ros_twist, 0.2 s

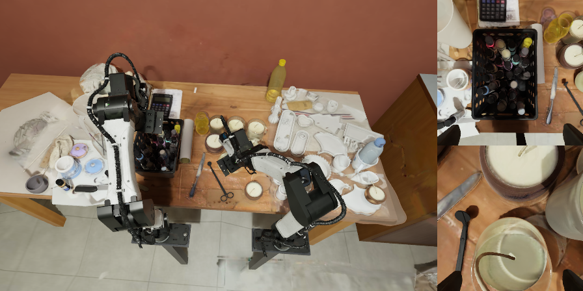R 294 -22 66, 37 30 -88, 63 -77 0, 93. L 276 265 314, 47 0 -88, 0 -100 0, 94. Camera -191 6 968, 52 2 -85, 6 -100 1

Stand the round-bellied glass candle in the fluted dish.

right_twist: {linear: {x: 0.027, y: 0.019, z: -0.063}, angular: {x: 0.00, y: 0.00, z: 0.00}}
right_gripper: {position: 0.094}
left_twist: {linear: {x: 0.000, y: 0.000, z: 0.000}, angular: {x: 0.00, y: 0.00, z: 0.00}}
left_gripper: {position: 0.094}
